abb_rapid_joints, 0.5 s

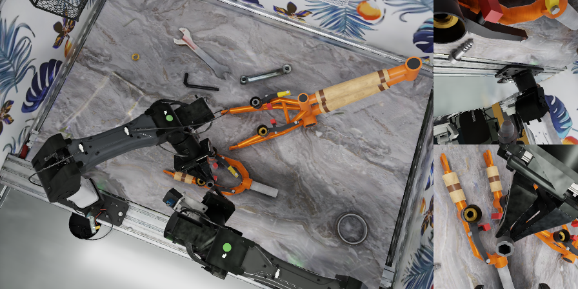R joints 87 77 74 -66 37 -1, 118 -22 225, 60 26 -75, 80 -24 56, 40. L joints -39 94 72 -58 48 -80, 171 6 161, -38 -64 -67, 66 -69 30, 12. Camera 15 -73 1181, 23 8 -97, 35 -94 0
T_ROB_R: MoveAbsJ [86.9,77.4,74.5,-65.6,36.9,-1.5], vmax, fine, tool0;
T_ROB_R: g_MoveTo 39.9;
T_ROB_L: MoveAbsJ [-39.1,93.6,72.1,-57.9,47.5,-80.2], vmax, fine, tool0;
T_ROB_L: g_MoveTo 12.2;

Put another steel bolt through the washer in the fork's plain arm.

T_ROB_R: MoveAbsJ [86.9,78.0,74.4,-65.3,37.1,-1.5], vmax, fine, tool0;
T_ROB_L: MoveAbsJ [-38.7,93.2,72.7,-58.1,49.3,-80.3], vmax, fine, tool0;
T_ROB_L: g_MoveTo 0.0;
